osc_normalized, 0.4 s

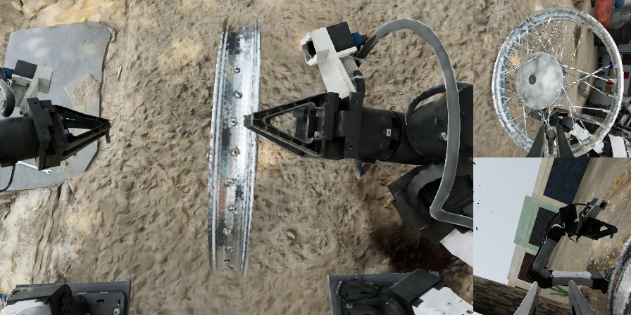R 213 -32 550, 9 99 14, 34 10 -94, 29. L 274 194 412, 37 -79 -48, 10 -48 87, 10. Camera 60 -1 870, 33 -2 -94, -3 -100 1

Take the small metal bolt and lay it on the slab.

[0.001, 0.000, 0.003, -0.005, -0.001, 0.001, 0.34, 0.159, 0.182, -0.261, 0.126, 0.110, 0.072, 1.00]
